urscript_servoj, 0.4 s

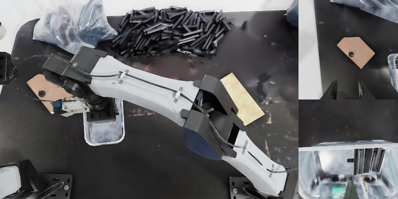R joints 66 139 129 -79 0 -32, 194 124 64, 1 2 -100, 99 13 1, 0. L joints 12 70 66 -68 4 11, 251 349 177, 32 0 -95, -1 -100 0, 34. Camera -31 -12 706, 38 3 -92, 2 -100 -2
servoj([1.1526, 2.4217, 2.2552, -1.3822, 0.0047, -0.5528]) # right
rq_move(255) # right
servoj([0.2012, 1.2180, 1.1591, -1.1880, 0.0692, 0.2005]) # left
rq_move(160) # left

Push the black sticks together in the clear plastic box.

servoj([1.1699, 2.5289, 2.2748, -1.3455, 0.0189, -0.5355]) # right
